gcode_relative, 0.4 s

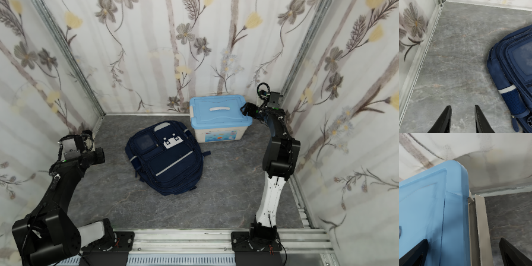R 605 -343 173, 72 33 -60, 6 -90 -42, 87. L 327 401 162, 68 13 -72, 19 -98 1, 30. Camera -134 -64 880, 63 -1 -77, 0 -100 1

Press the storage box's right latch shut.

T1 G91 G1 X0.1 Y0.1 Z-0.4 A0.2 B-0.4 C0.0 S82.6
T2 G91 G1 X0.0 Y0.0 Z0.0 A0.0 B0.0 C0.0 S30.0
